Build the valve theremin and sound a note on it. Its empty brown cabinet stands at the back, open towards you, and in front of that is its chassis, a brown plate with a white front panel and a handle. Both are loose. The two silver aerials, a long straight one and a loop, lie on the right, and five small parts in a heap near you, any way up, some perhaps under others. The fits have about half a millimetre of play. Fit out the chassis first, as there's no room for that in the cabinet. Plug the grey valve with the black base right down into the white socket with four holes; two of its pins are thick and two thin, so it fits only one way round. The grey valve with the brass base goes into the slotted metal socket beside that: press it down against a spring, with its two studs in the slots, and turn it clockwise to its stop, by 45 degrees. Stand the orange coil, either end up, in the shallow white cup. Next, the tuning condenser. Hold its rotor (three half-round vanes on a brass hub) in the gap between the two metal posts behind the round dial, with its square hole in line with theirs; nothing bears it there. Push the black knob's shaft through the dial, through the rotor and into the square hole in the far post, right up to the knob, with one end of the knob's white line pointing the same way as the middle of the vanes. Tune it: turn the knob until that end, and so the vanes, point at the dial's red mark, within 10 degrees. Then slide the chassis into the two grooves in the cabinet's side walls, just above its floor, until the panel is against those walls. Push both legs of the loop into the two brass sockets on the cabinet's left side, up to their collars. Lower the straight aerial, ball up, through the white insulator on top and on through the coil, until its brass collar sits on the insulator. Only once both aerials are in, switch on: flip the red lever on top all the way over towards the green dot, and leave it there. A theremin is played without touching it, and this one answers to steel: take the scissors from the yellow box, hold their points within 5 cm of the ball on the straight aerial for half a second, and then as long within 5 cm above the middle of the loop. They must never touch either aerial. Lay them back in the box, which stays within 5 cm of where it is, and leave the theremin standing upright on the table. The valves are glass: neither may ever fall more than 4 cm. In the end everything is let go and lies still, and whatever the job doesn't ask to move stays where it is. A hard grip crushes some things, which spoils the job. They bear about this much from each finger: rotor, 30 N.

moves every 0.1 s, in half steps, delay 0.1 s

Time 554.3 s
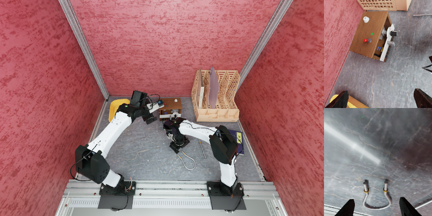C551 R532711335518598489576494565063 L485660376540573555541539418092

R508550488
R503540493500500500500
R505538493
R503528495498500498500
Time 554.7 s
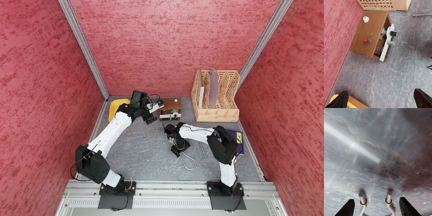C551 R535718333518598488576494565063 L485660376540573555541539418092

R505524495
R504518497
R505518497
R504514497497500496460
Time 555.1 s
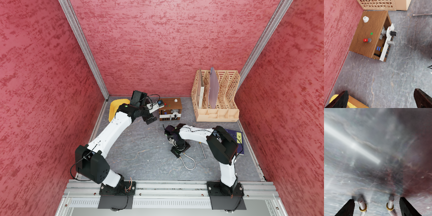C551 R535719332518598489576494565063 L485660376540573555541539418092

R504514497497500496460
R505514497497500496460
R505514497495500497460
R504512497497500496460
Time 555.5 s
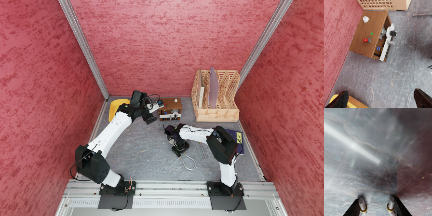C551 R535720332518598489576494565046 L485660376540573555541539418092

R504512497
R504512497
R504512497
R504512497
R504510497
R504510497
R504512497
R504510497
R504510497
R504510497
R504512497
R504512497
R504510497
R512504489492500493490
R521496481489500488490
R517478482490502490490
R513460483491504494490
R512442498495512503490 L506498501500488500500
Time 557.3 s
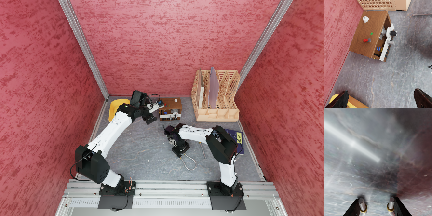C551 R536719331520597486576493565046 L485660376540573555541539418092

R507426515499522515490 L511498504498476502500
R530422526500538518490 L559486500502480498500
R556418533502552520490 L607470494507488494500
R569420535498566519490 L634476484509498492500
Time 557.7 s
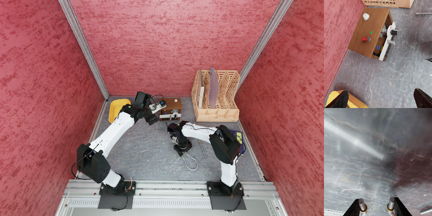C551 R540714333516597481583497556046 L489661375535575556545539419092

R570430524493572516490 L633486480508502490500
R540432535489574517490 L592506483505500493500
R513430544489574517490 L560516492503498495500
R483420565494574520490 L529502502505496495500
